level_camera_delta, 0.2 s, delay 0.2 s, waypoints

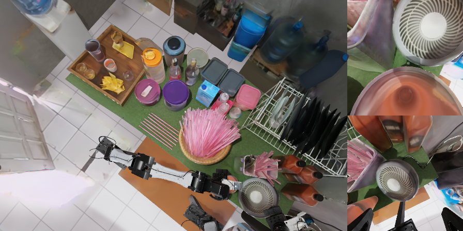R 432 951 -225, 39 90 21, 45 2 -89, 95. L 277 1136 -103, 73 68 -2, -4 1 -100, 94. Camera 1264, 0 98 21, 100 0 0

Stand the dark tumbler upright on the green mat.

R500500500500500500500 L481488501500500502501
